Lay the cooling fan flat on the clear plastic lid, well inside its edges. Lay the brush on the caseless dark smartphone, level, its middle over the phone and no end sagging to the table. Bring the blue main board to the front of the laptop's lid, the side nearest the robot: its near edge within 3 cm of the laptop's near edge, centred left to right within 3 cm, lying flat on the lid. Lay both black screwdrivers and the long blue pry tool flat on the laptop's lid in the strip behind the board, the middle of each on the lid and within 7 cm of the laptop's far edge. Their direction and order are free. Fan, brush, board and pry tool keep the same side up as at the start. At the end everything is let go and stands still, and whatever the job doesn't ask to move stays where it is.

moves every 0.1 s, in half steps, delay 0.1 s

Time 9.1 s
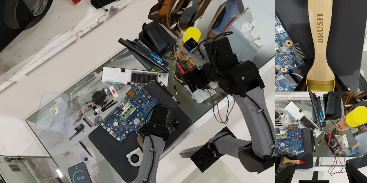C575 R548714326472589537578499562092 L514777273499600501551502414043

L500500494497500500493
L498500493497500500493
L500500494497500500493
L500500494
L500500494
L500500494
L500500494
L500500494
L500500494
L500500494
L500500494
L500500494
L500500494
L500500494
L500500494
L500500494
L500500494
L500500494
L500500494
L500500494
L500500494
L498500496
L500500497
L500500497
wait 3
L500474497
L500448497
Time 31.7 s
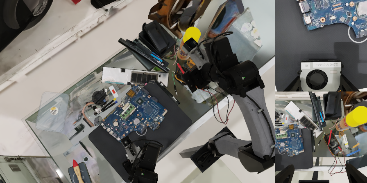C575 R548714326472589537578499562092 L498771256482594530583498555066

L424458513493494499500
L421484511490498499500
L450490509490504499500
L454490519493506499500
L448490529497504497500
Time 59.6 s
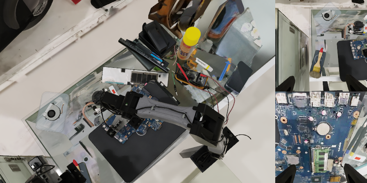C575 R490772298492599506421490561086 L440714239471589536578500562091

R496516502
R497518500
R496520502
R497520500
R497524500
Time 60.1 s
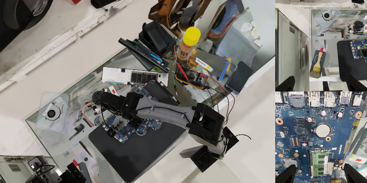C575 R490774298491599507422488561086 L440714239471589536578500562091

R497526500
R497526500
R497528500
R500530500
R500532500
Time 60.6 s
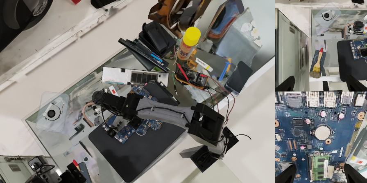C575 R489775298490599507422487561086 L440714239471589536578500562091

R501536498
R500500500500500500500
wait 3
R500504497
R505506494
R515506483
R524508476
R532508467
R530506465
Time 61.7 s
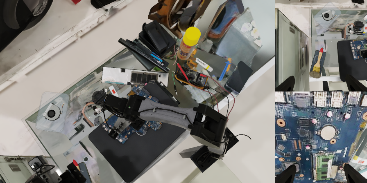C575 R492775296489599507421487560086 L440714239471589536578500562091

R520506475
R516504479
R513502482
R514504481
R514502481
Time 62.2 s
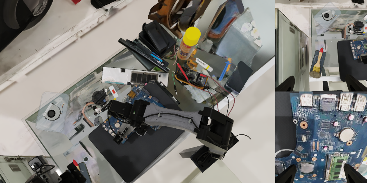C575 R496776292490599507421488560086 L440714239471589536578500562091

R512502484
R512502484
R510502485
R508502488
R504502493
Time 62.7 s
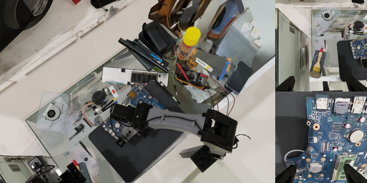C575 R498776289490599507421488560086 L440714239471589536578500562091

R501502496
R501504496
R501504496
R501502496
R501504496
R501504496
R501504496
R501504496
R501502496
R503502497
hold
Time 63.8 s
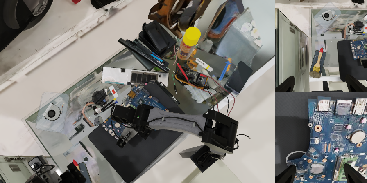C575 R498776289489599507421487560086 L440714239471589536578500562091

hold
hold
hold
hold
hold
hold
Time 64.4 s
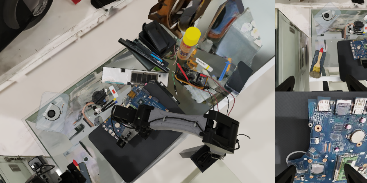C575 R498776289489599508422486561086 L440714239471589536578500562091

hold
R496492505497500492500
R491484511492500485500
R481480518487500478500
R482490521486500474500
R497506516483498471500
R511512509483498471500
R511510502481496476500
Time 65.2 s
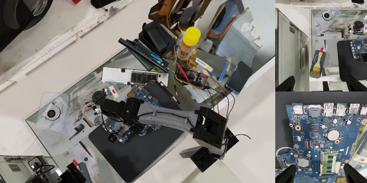C575 R492771293494600506422492562086 L440714239471589536578500562091

R507508501482496479500
R504508501482496481500
R503508503482496481500
R504510501482496481500
R507512498483496483500
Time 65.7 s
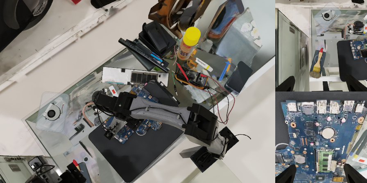C575 R489770295501600502422499562086 L440714239471589536578500562091

R512514495485498484500
R515514492486498485500
R514514493486498488500
R511514494488498489500
R510514495488498489500
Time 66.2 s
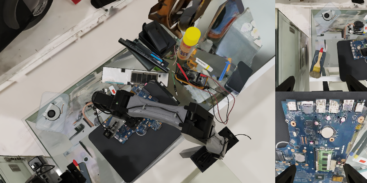C575 R490770295503600501422502562086 L440714239471589536578500562091

R510514495488498489500
R510514495488498489500
R508516494487498491500
R508516494488498492500
R510514495491498492500
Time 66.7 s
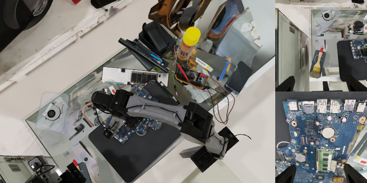C575 R490770295505600500422504562086 L440714239471589536578500562091

R508510494492498493500
R508510494492498493500
R508510494492498493500
R508510494492498493500
R508510494492498493500
R507508495492498493500
R504504498495498496500
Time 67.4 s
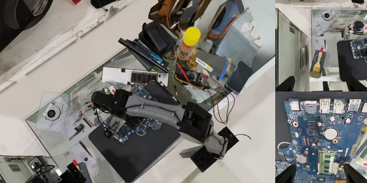C575 R491771295507600497421507561086 L440714239471589536578500562091

hold
hold
hold
hold
R499504502498500499500
R499510502497502497500
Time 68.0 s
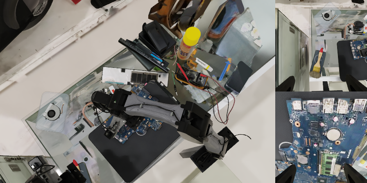C575 R491772294508600496421509561086 L440714239471589536578500562091

R497514500
R501518498497500495500
R501518498
R501514498
R501514498498500496500
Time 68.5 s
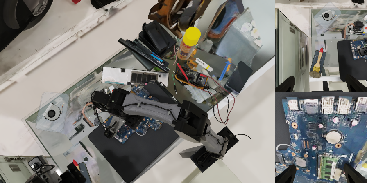C575 R491774295510599495421511561086 L440714239471589536578500562091

R501518498500500494500
R501518498
R504522498498500493500
R504528498498500493500
R500500500500500500500
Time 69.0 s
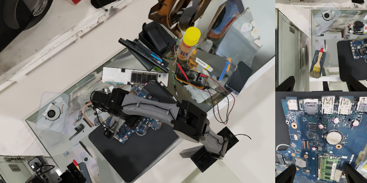C575 R491774295511599494421513561086 L440714239471589536578500562091

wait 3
R505502494
R509504489
R520504480498500499500
R528504471
R537502464497500495500
R541502459497500495500
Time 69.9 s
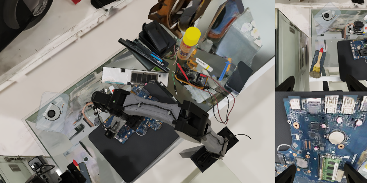C575 R493775293511599494421512560086 L440714239471589536578500562091

R532502464497500495500
R532502464497502495500
R534500461495502493500
R538500459495502490500
R540500458494500489500
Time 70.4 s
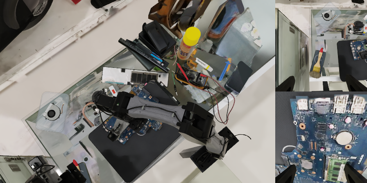C575 R495775292509599495421510561086 L440714239471589536578500562091

R541500456494500489500
R544500456494500489500
R545500455492500488500
R543498458492500488500
R539498462492502488500
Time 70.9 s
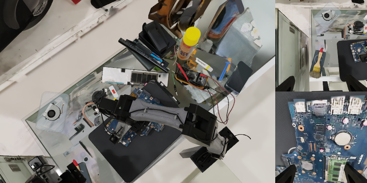C575 R496775290509599495421510561086 L440714239471589536578500562091

R536498465492502488500
R538500466494500489500
R538498466494500489500
R538500466492500488500
R536498468492500488500
